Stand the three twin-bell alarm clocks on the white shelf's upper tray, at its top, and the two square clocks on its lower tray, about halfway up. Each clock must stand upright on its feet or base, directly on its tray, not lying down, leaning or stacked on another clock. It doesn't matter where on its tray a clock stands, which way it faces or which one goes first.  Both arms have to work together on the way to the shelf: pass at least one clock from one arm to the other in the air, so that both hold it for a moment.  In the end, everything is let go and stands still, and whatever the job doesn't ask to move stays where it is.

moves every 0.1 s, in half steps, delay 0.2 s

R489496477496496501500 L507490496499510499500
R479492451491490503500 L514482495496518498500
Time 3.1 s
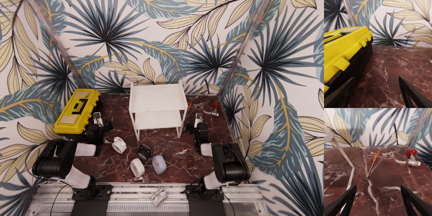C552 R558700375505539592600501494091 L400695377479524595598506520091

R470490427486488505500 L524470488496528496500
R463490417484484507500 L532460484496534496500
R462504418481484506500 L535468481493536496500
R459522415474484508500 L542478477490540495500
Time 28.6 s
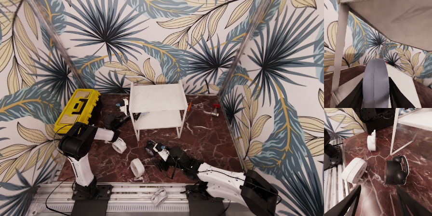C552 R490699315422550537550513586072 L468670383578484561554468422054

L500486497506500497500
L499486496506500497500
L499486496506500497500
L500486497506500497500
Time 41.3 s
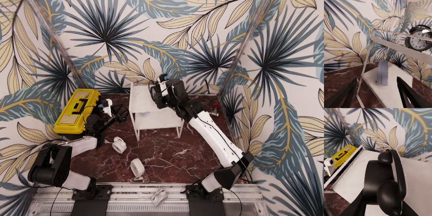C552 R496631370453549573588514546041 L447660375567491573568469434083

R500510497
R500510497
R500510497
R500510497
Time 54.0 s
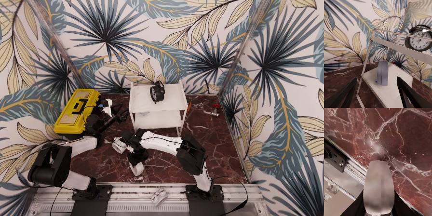C552 R465703305480594474577532555039 L447660375567491573568469434083

R539472504486542500490 L490490413499496520500
R535486500485536498490 L494508426495496521500
R528488498483538499490 L500526429489494524500
R524482499483538502490 L507538428485494528500
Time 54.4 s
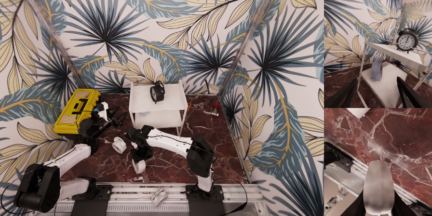C552 R470696306475594476587533538039 L445652362567491574571476433083

R520478501486536505490 L509540434485496525500
R515470502487536507490 L514538433486494526500
R514468503487538507490 L519546433483492529500
R511472503487534507490 L519550438483492529500
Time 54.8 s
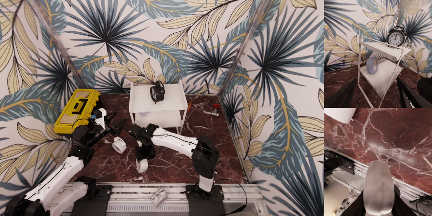C552 R473694307472593475592533522039 L446650351567496574573482434083

R513472505486536505490 L516548438486492532500
R515470505486540505490 L515548440486490535500
R514474503486536505490 L515540445489490532500
R515466505484538507490 L512530445492488532500
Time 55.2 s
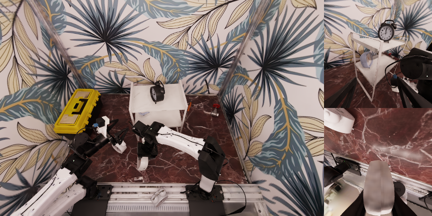C552 R475690308467591476594535504039 L451652338568504574573488433083

R515462505484542507490 L508518444496486534500
R514470503486534505490 L501512460498488530500
R517466503486536505490 L496512460500486530500
R520464504483540505490 L494514459502484531500
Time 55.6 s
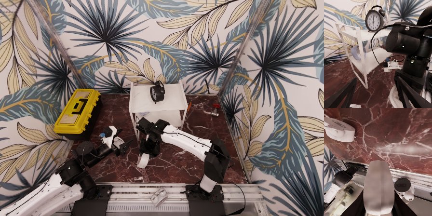C552 R477685310461590479592536484039 L458656326569516570572495431083

R522458506480548505490 L511514435503492533500
R524452508480550505490 L508512435504490534500
R517466503484538507490 L494510470505482528500
R513468502486534505490 L494516476507480529500
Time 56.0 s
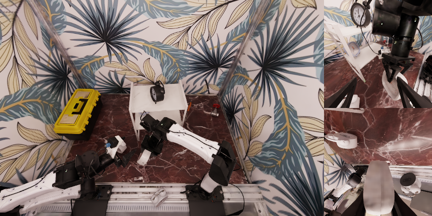C552 R479679312456588482586536464039 L463657314569524568569505428083

R510468505487532507490 L494516476509482524500
R511468506487532507490 L504512461509490522500
R510470505490524507490 L497504479507488516500
R506472503493520507490 L493500490508486512500
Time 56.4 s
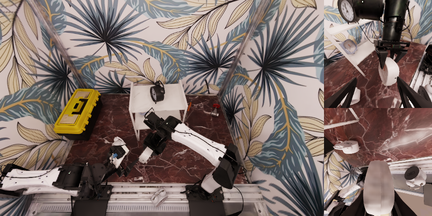C552 R482675313453587485577532445039 L467661304565533568567518428083

R503474503494516508490 L495498488508488509500
R501472504497514508490 L501498483510492510500
R503472506497512508490 L502498485508494509500
R501474504498510510490 L497496491507494507500
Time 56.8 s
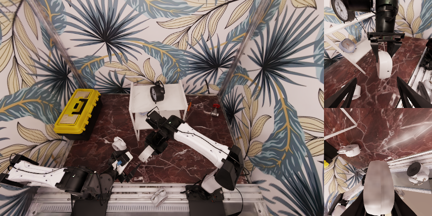C552 R483674313452586486573530438039 L468662301562535571567523430083

R501476504500510508490 L496494493507494504500
R503476503500510508490 L497494491508494506500
R503478503498510507490 L499492490507496504500
R501480504498508507490 L497492491507496504500
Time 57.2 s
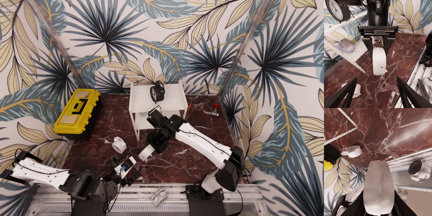C552 R484672314450586487569530434039 L470664298560536571566527430083

R501482504498506507490 L494492497507496504500
R498482504501504507490 L494492500506496503500
R497482503501502507490 L493490504504496502500
R497484503503502509490 L493488504506496500500
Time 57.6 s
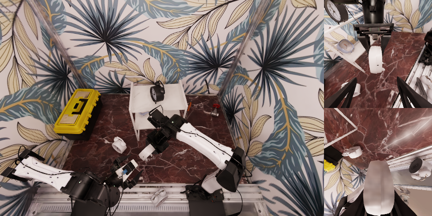C552 R484671314450586488567529432039 L471665296559537572565530431083

R497484503503502509490 L493488504506496500500
R497486503501500507490 L493490504506496500500
R497492503 L494490503
R496498504 L496494501
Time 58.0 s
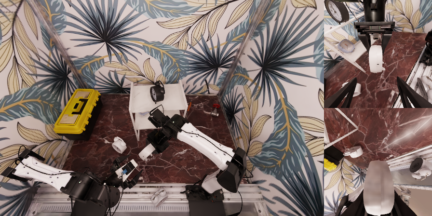C552 R484670314449585488566530431039 L470664296559536572566530431083

R496498501
R496500501
hold
hold
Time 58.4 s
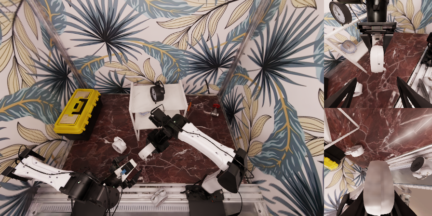C552 R484669314447584488565531431039 L470663297558535574567531433083

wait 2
L514508517
L523516536499500501500
L538524549
L544532544500506503500
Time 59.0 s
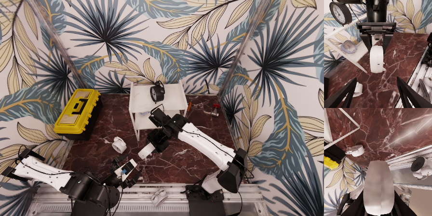C552 R484669314447584488565532431039 L470663298557534574568531433083

L546526526501512501500
L545522519500514500500
L540514517500512497500
L535516517500510497500
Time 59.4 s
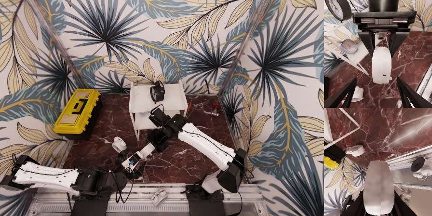C552 R484669314447584488565532431039 L474667306554536577569533436083

L529518514499510499500
L524516511499510499500
L522514509499508499500
L521514508499508499500
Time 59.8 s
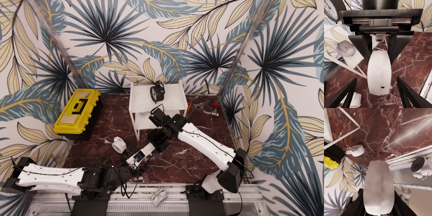C552 R484669314447584488565532431039 L478668310555535576569533435083

L518516508499508499500
L514514506499506499495
L511514503499506499495
L507512499500506500491
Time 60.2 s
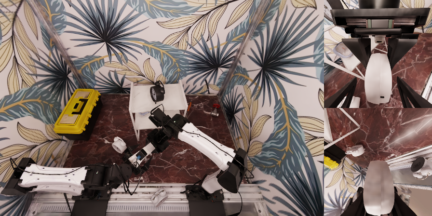C552 R484669314447584488565532431039 L480668311556535575568532434081

L504512499500506500493
L503512497500506500490
L503512497500506500493
L502506496500504500490
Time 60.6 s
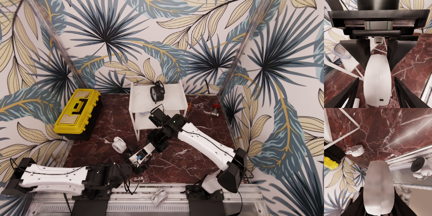C552 R484669314447584488566532431039 L480669311556535575568532434071

L503500497499504499493
L502500496499504499490
L500500497499502499493
L502500496499504499490
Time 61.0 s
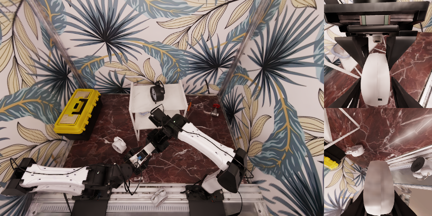C552 R484669314447584488566532431039 L480670311557536574567533433056

L500500497499502499493
L500500497499502499469
L500500497499502499473
L500500500499502499481
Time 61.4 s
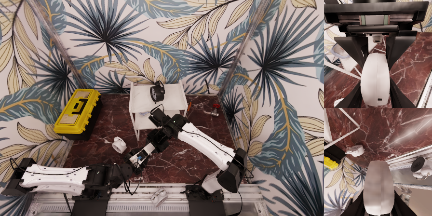C552 R484669314447584488566532431039 L480670311557536574567532433039

L500500500499502499481
L500500497499502499481
hold
hold
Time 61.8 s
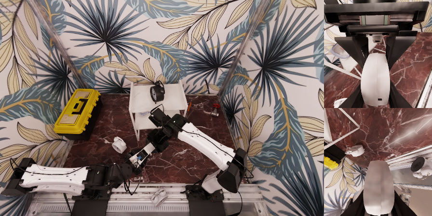C552 R484669314447584488565531431039 L480670311557536574567532433039

hold
hold
R501500501503500500536
R501498501503500500536
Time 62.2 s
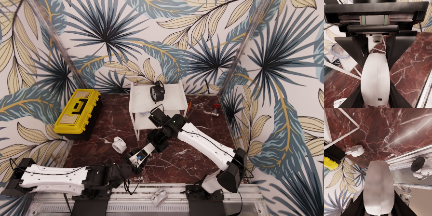C552 R484669314447584488565531431039 L480670311557536574567532433039

R501500501503500500524
hold
hold
hold
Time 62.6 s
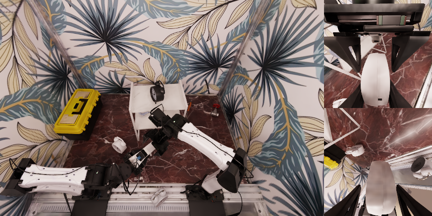C552 R484669314447584489566532432073 L480670311558536573566531432039

R513486502
R521470502
R537448504
R549434503
R566438501506500497500 L505490517507492499490
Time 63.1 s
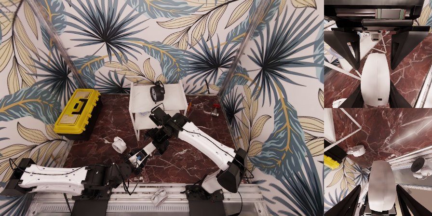C552 R485667316447584490565533432073 L480670311558536573566531432039

R577448494509498495500 L507480531513484496490
R567466487506496495500 L509478530513486493490
R572478495514498492500 L511460541517480489490
R578488507522500491500 L514446553522474485490
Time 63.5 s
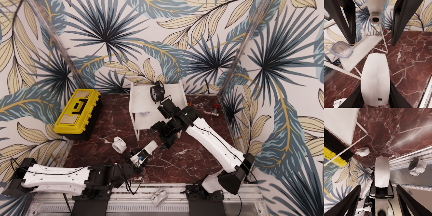C552 R493657319446584496563538432073 L481671312555535576568534435039

R576494511524500491500 L517446553522474485490
R577504521529502490500 L518440557523472484490
R577516530530500488500 L518432563525470480490
R567520533527500488500 L518434560525470480490
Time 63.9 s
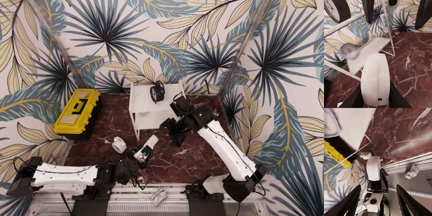C552 R504652321447584508562545436073 L483669319546528584575537446039

R562520546530500488500 L516440564525470480490
R557518556534500490500 L516444567525468480490
R552518556533500491500 L515448566522470480490
R552516558534500490500 L516458573520470481490
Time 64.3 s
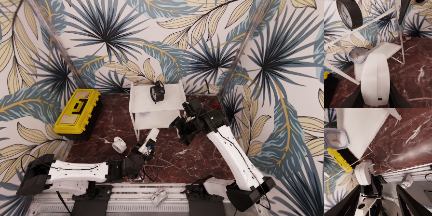C552 R516654327451585521562551441073 L485666329534517593584539462039

R549514561536498491500 L514466580519472479490
R542514554533498491500 L513472573516476482490
R524508538521498494500 L512478574513484485490
R506502521516496496500 L514476577512490486490
